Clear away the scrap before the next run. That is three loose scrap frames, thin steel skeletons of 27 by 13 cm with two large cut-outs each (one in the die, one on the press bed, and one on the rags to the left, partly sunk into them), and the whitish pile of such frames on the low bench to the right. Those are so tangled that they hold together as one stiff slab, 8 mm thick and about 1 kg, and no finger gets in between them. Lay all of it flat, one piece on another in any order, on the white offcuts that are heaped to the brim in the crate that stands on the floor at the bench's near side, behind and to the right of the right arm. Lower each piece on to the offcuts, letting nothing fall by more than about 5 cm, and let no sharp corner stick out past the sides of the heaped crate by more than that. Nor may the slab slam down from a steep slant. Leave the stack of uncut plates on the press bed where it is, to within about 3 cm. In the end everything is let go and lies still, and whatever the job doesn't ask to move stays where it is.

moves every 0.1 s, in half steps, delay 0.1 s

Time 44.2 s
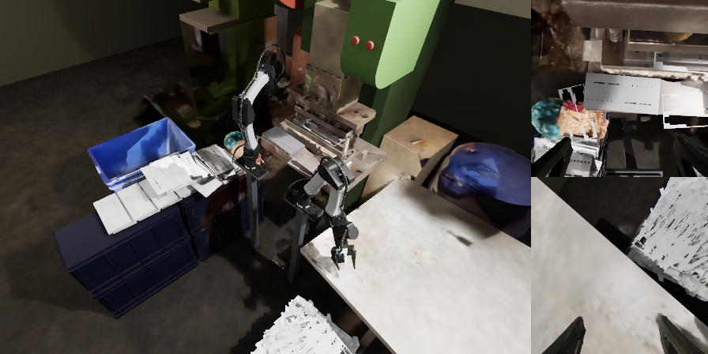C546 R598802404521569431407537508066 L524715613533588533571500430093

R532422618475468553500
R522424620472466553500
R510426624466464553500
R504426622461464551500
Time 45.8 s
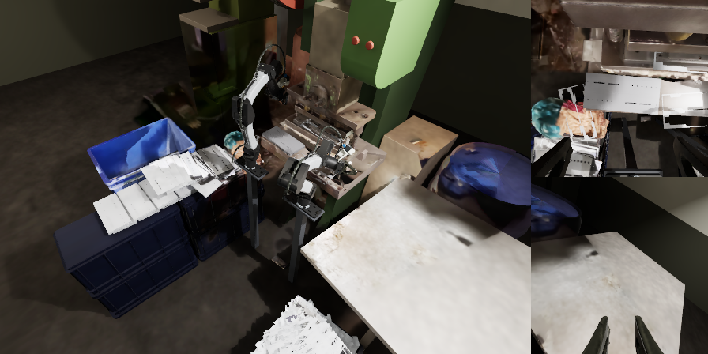C546 R613743500594515468479450416024 L524715613533588533571500430093

R435456636430444492500
R432460639435446491500
R428470644437448491500
R424478648439448489500
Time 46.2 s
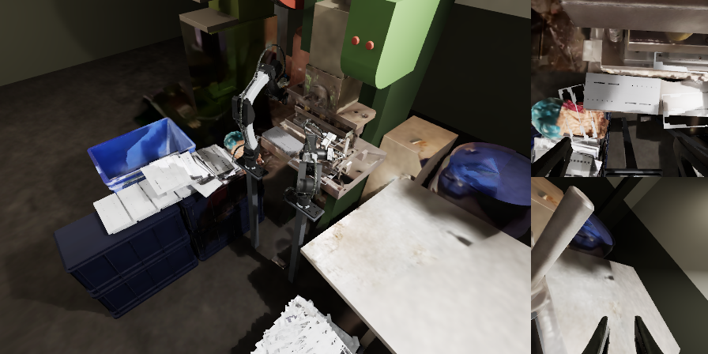C546 R602738524600507503507424435024 L524715613533588533571500430093

R423486652446448488500
R423496655449448487500
R422506662451446487500
R419512671453442486500
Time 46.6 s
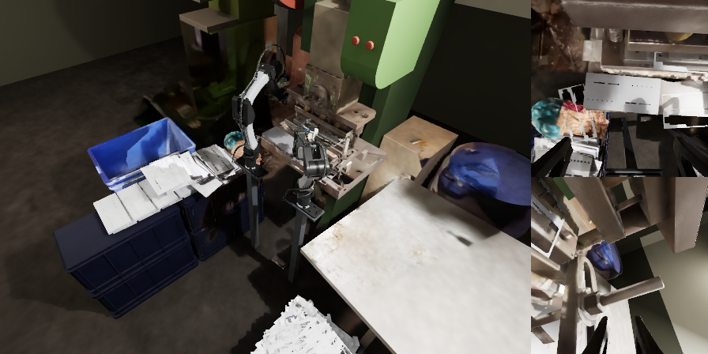C546 R589740547595507529516406469024 L524715613533588533571500430093

R420520667457442484500
R422526660461442483500
R432524637470448483500
R439522618474454484500
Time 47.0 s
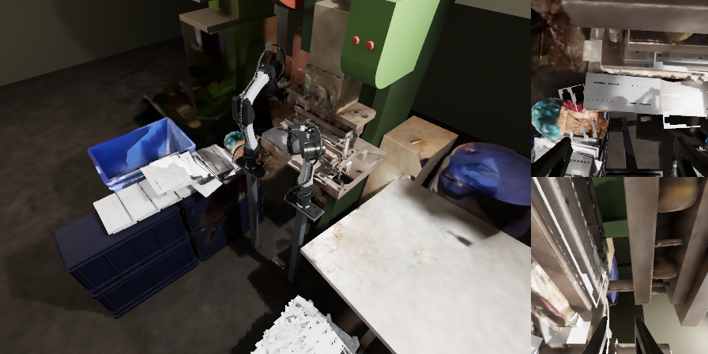C546 R578745571585511552513401498024 L524715613533588533571500430093

R457510578486468489500
R470502549494480495500
R481500526501488499500
R488502519503492500500
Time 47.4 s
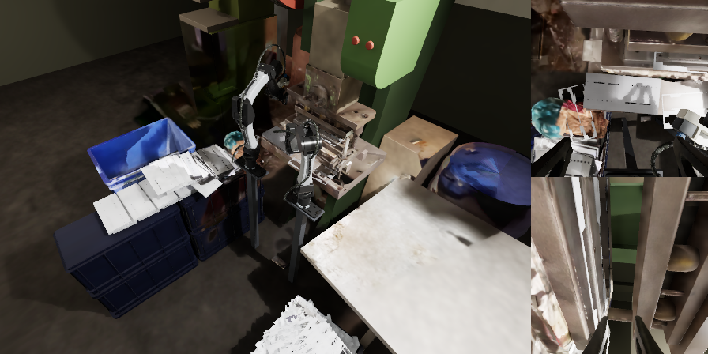C546 R573747581577511562507401509024 L524715613533588533571500430093

R489504517
R489508514
R492508512
R495504509
